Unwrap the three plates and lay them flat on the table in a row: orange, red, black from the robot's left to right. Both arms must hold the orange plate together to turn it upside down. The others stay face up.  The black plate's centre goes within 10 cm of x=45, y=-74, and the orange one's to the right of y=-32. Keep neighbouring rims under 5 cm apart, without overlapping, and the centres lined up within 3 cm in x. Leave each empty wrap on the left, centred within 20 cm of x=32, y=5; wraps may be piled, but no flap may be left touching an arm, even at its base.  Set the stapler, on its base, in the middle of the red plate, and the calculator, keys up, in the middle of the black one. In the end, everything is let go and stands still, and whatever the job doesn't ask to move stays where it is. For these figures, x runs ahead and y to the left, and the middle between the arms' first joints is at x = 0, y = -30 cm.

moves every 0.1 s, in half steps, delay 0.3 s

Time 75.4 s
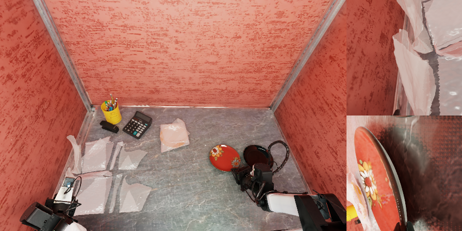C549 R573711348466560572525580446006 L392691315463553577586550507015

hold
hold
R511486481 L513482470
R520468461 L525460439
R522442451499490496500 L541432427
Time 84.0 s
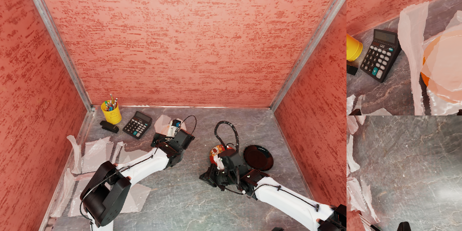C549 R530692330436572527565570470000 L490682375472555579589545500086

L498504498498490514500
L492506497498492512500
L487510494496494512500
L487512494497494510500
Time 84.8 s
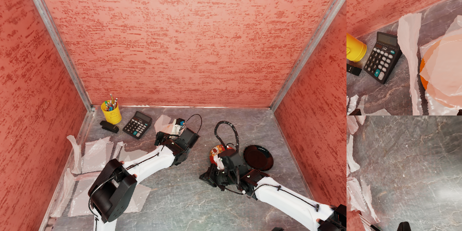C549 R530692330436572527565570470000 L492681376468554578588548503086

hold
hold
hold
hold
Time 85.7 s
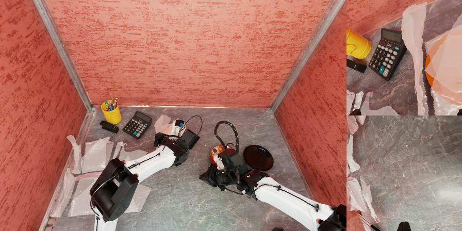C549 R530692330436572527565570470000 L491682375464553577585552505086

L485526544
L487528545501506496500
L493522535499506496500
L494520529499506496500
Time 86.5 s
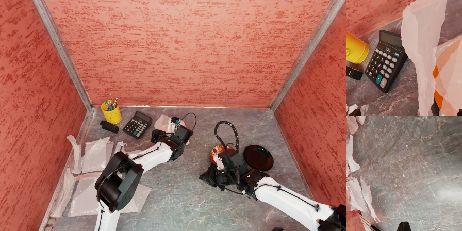C549 R530692330436572527565570470000 L486689385462552577584553506086

L498514524501506496500
L498514524501504496500
L499512522
L499508518499504496500
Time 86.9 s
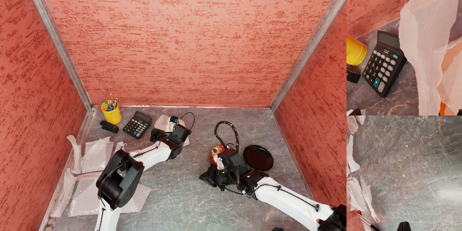C549 R530692330436572527565570470000 L484692388462552577584553506086

L500502514501504496500
L502498512501506494460
L502500510501506496460
L500500510499504496460
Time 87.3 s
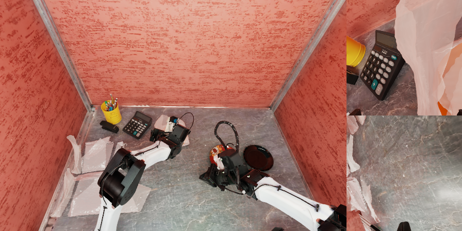C549 R530692330436572527565570470000 L484693390462552576584554506086

L501502508499504496460
L499502508499504496463
L501500506500502498483
hold
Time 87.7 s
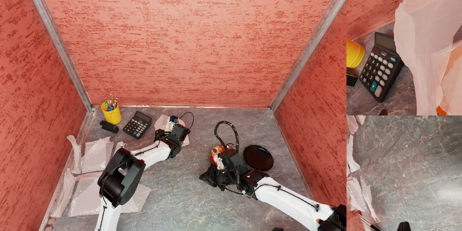C549 R530692330436572527565570470000 L484693390463552577585553505027

hold
hold
hold
hold
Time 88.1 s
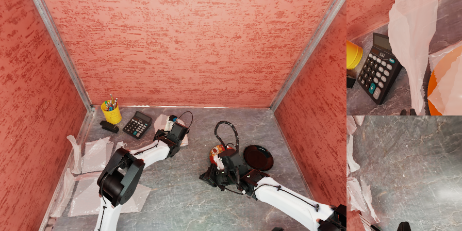C549 R530692330436572527565570470000 L484693391464553577585552504004

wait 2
L492498487500504484497
L482498475501506468497
L475500450501512456497
L476498430498518449497
L489498415496524447497
L501496411496530447497
L507496412496534447497
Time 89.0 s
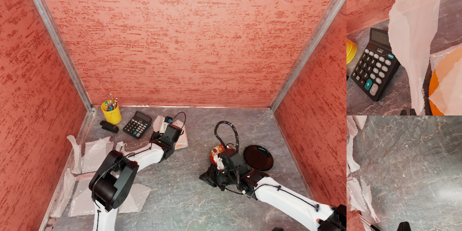C549 R530692330436572527565570470000 L480694387473556578591541502004

L511494413496536449497
L514494419494538448497
L518492424491540450497
L520492446494532463497
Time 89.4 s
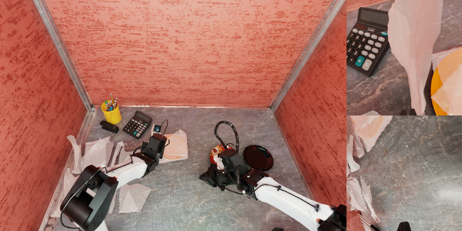C549 R530692330436572527565570470000 L476694374496562579598518491004

L522494451494532463497
L522498451492534462497
L515498456493530469497
L515496458491532466497
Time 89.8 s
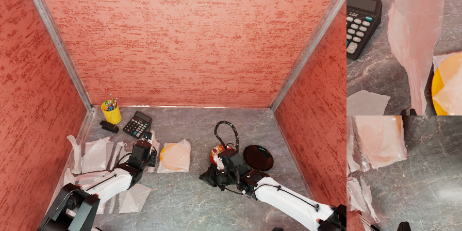C549 R530692330436572527565570470000 L475694364519563575597498477004

L518496460489534464497
L518498462490530470497
L516500464489532468497
L518502464487534464497
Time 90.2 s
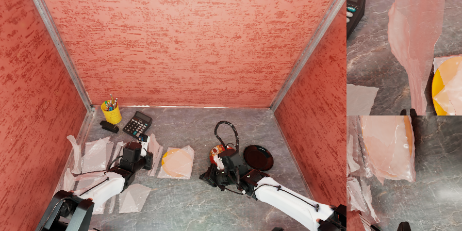C549 R530692330436572527565570470000 L475695361536562570593482468004

L515504468486530470497
L514512474486526472497
L516512476484524469497
L509510481485522467497
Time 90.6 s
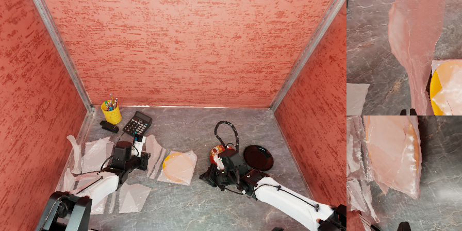C549 R530692330436572527565570470000 L474695359551559563586466462004

L510500485488518472497
L517494484493514481497
L519492483496512487497
L517492484497510491497
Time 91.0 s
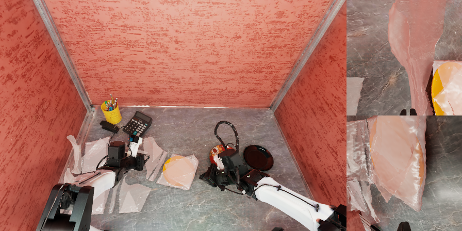C549 R530692330436572527565570470000 L473698358562556555578453459004

L514492486497508491497
L512494488497508493497
L510496489497506493497
L507498491
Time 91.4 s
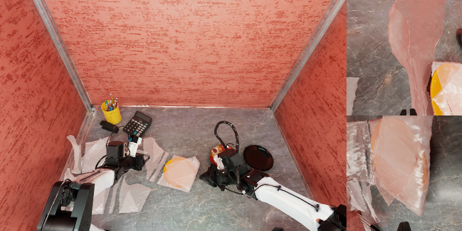C549 R530692330436572527565570470000 L473698358566554552575449458004

L505498495
hold
hold
hold
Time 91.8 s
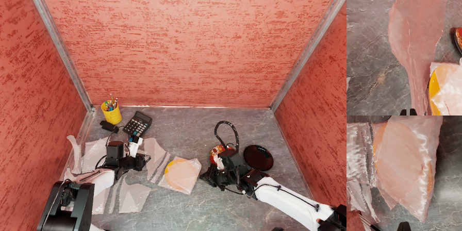C549 R530692330436572527565570470000 L475697356569552550572447456004

hold
R484522510500504500500
R467546519500506500500
R466550521500508500500
R474568514498506500500
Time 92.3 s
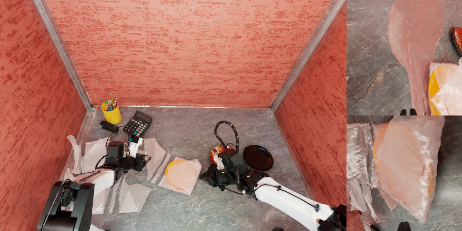C549 R530692330436572528565570471000 L475697356570552549572446456004

R482568513500508502500
R490572511502506502500
R495574503
R498548502
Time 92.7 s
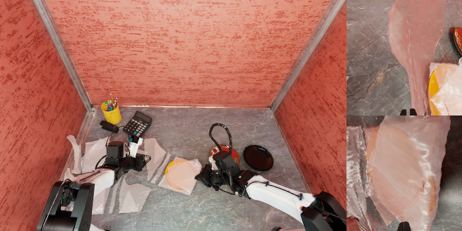C549 R526700333437572529565569470000 L475697356570552549572446456004

R505540497
R527542484491504495500
R544544474489504492500
R556548464487504490500
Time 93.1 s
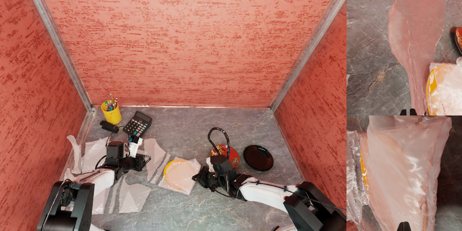C549 R523705335434568532562573473000 L475697356569553549572445457004

R565550457486504488500
R568556454484502487500
R570566452482502485500
R557566456480502485500
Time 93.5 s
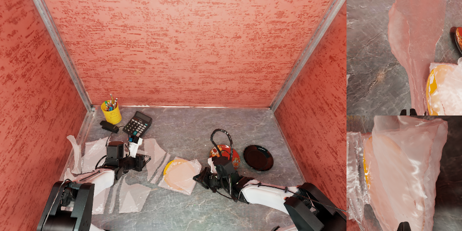C549 R526705334432565535560576475000 L475697356569553549572445457004

R536550463484500487500
R525546467484500487500
R523544469484500487500
R541546460482500487500
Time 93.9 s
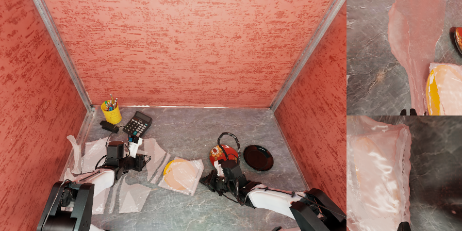C549 R532707332433565535560576474000 L475697356569553549572445457004

R558546452482500487500
R551542455483500489500
R524516473492498497500
R506454489497496495500
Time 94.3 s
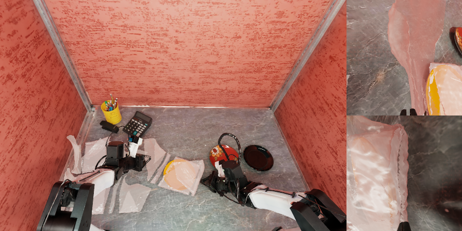C549 R535709330435568534562574472000 L475697356569553549572446457004

R510412487494496489500
R507374493491496482500
R505364497487498476500
R500384488475500466500
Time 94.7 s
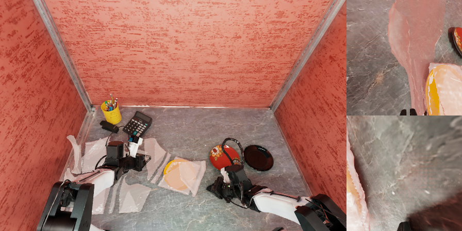C549 R541712325440574530566567467000 L475697356570552549572446456004

R495400477466500458500
R485410481464502456500
R479420489464504454500
R468456497468506457500
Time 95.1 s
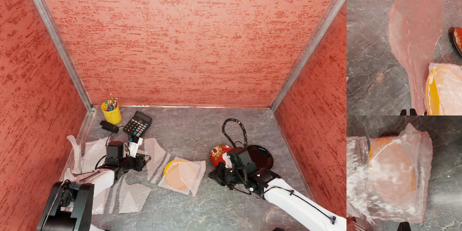C549 R538685330444577531571563469000 L475697356570552550572446456004

R461482502472508459500
R459502506475508464500
R453510515478510468500
R446510522482510471500
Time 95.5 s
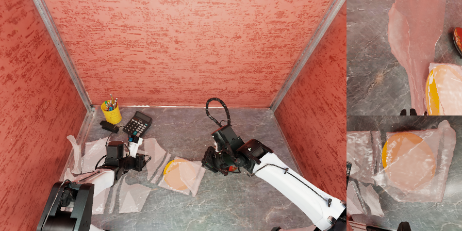C549 R529670333458588521581547465000 L475697356570552550572446456004

R440512525484508473500
R438524525486508476500
R442538522487508478500
R446546520487508478500
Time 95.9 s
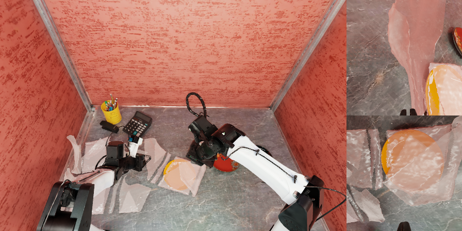C549 R518670338471595514586532461000 L475697356570552550572446456004

R468536509491506482500
R472546508492506485500
R477558505491506482500
R474554510492506485500
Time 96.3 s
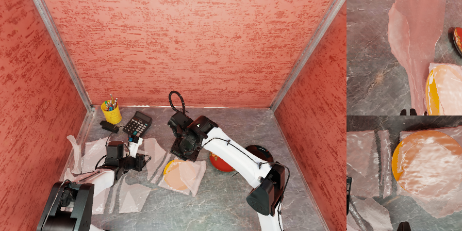C549 R506674343479597510589523460000 L475697356570552550572446456004

R490574500493504483500
R516586486491504482500
R522562487494506487500
R537522483501504496500
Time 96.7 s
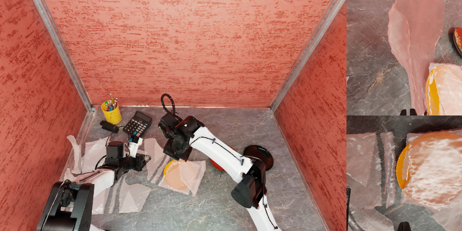C549 R501681346484598507589517459000 L475697356569552550572446456004

R547482481509504505500
R550468479509504507500
R554456480512504512500
R560466479510502514500
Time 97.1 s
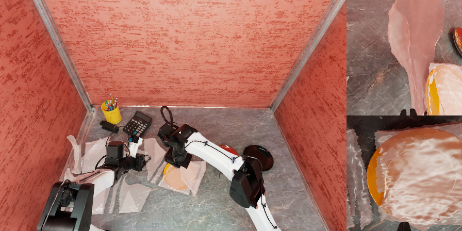C549 R506694341493600500590506458000 L475697356569552550572446456004

R573480473508502511500
R573484473510502516500
R567488472511500522500
R565496471513498524500
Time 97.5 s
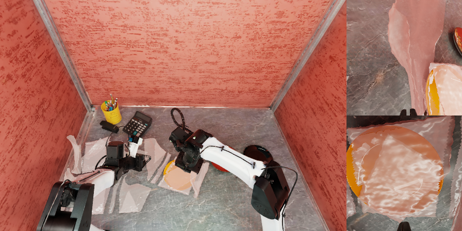C549 R517691336491599504590510457000 L475697356569552550572446456004

R537492483509498522500
R533508485509498522500
R533522485511496524500
R553534474512498526500
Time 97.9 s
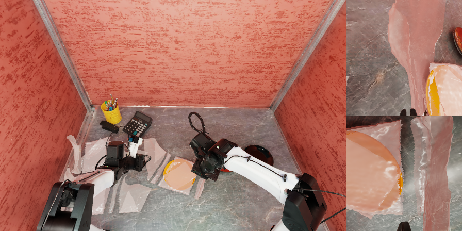C549 R532690330485598508588517456000 L475697356569552550572446456004

R532526478507498521500
R519534481507496523500
R516540486508494528500
R529544480512494530500
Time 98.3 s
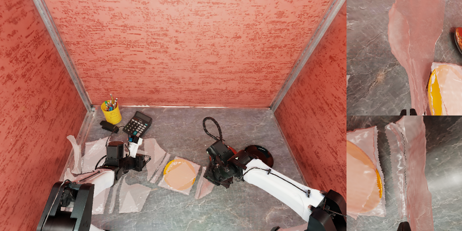C549 R542694326477596514586527456000 L475697356569553550572446457004

R532542489515496535500
R525542498521494538500
R493516535524492540500
R462488567526492540500
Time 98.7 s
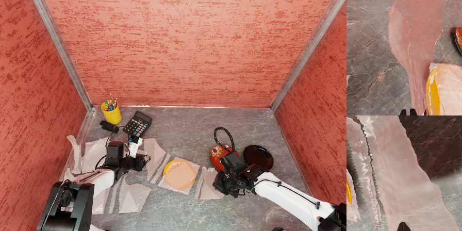C549 R549703321469594515583535456000 L475697356569553550572446457004

R435458593527490538500
R429450596523492534500
R431442597520494529500
R444448578516496525500
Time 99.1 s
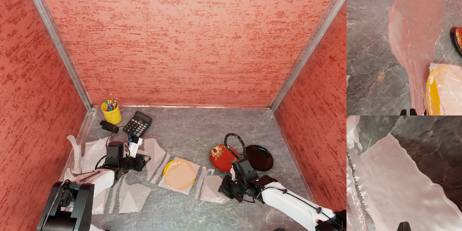C549 R552709323456587521577549458000 L475697356569553550572446457004

R452458563511498522500
R458466550507500519500
R461470547506500517500
R463468543506500517500
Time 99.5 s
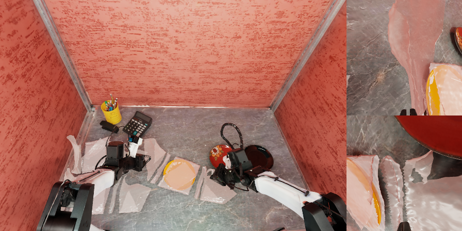C549 R544704336446580527572560465000 L475697356569553550572446457004

R468470538506500515500
R471474532504498515500
R473476528504498513500
R473478528504498513500
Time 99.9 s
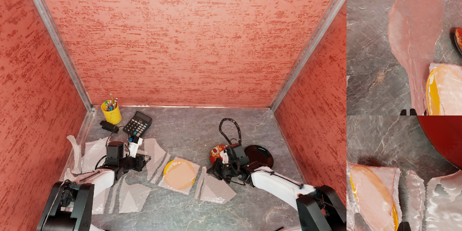C549 R540702341443577529569564466000 L475697356569552550572446457004

R474478526504498513500
R473478528504500513500
R476478523502500510500
R479480519502500510500
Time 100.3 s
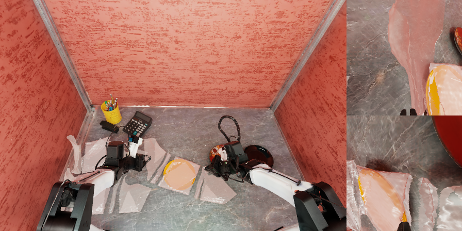C549 R539701344441575529567566467000 L475697356569552550572446457004

R483482516503498509500
R484486514503498509500
R484486512501498508500
R484486512501498508500
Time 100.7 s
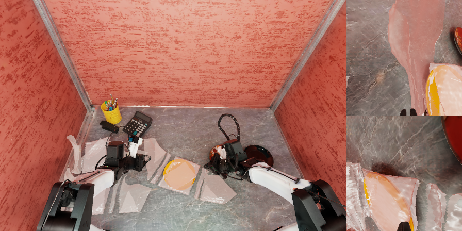C549 R538700346440574530566567467000 L475697356569552550572446456004

R486486510501498506500
R491490507
R495496503
hold
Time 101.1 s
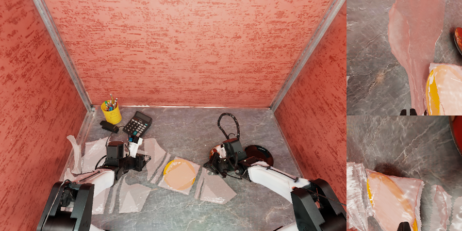C549 R536699347438573530565569468000 L475697356569552550572446456004

hold
hold
hold
hold
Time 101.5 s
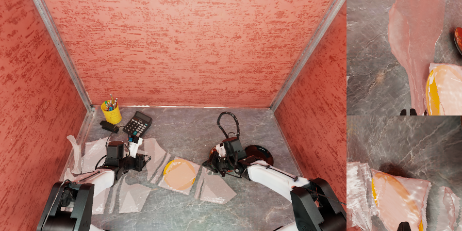C549 R535698347437572530564570468000 L475697356569552550572446456004

R483522506
R466542511
R468560513
R476564514
R495552521506506499500
R507548521506506499500
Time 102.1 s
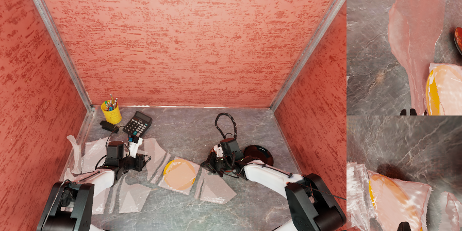C549 R533702348437572528564569467000 L475697356569552550572446456004

R520546525503504496500
R534548531499504494500
R543552537496504489500
R552556544494506485500
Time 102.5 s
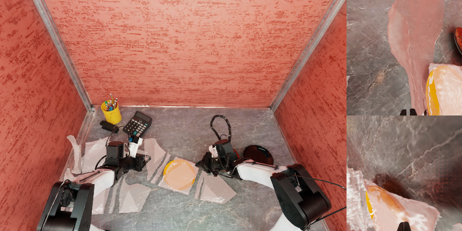C549 R529706352433568530562573471000 L475697356569552550572446457004

R567544522491508482500
R574522495488504484500
R570486464492500489500
R566456449495498491500
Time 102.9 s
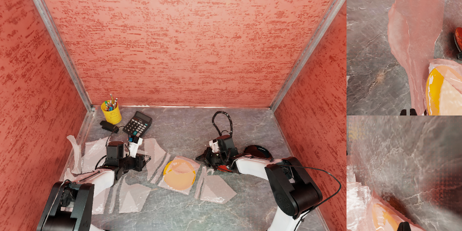C549 R531708360432566533560575472000 L475697356569552550572446457004

R531446426
R502460405498494498500
R483486398494496497500
R471500397492498497500
